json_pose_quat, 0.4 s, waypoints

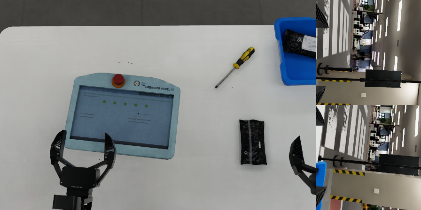R 380 -297 316, 99 11 -1, 11 -99 9, 94. L 398 224 277, 98 -7 17, -7 -100 2, 94. Camera 138 58 1154, 33 0 -94, 0 -100 0
{"right": {"position": [0.380, -0.297, 0.316], "rotation": [0.006, -0.707, -0.071, -0.704], "gripper": 0.094}, "left": {"position": [0.398, 0.224, 0.277], "rotation": [0.034, 0.645, -0.018, 0.763], "gripper": 0.094}}

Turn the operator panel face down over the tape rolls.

{"right": {"position": [0.384, -0.279, 0.306], "rotation": [0.015, -0.727, -0.082, -0.681], "gripper": 0.088}, "left": {"position": [0.389, 0.221, 0.270], "rotation": [0.083, 0.653, 0.027, 0.752]}}
